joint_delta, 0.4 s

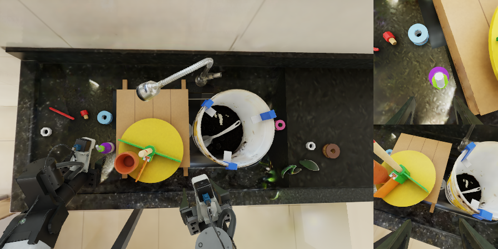R joints 29 79 58 -31 7 10, 334 -70 226, 60 19 -77, 29 -96 -1, 69. L joints 7 103 56 -15 11 21, 403 249 92, 48 -13 -87, -28 -96 -1, 55. Camera 459 -10 692, 8 -7 -99, -1 -100 6

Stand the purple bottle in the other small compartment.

R405421473448462450499 L491519507513502505499
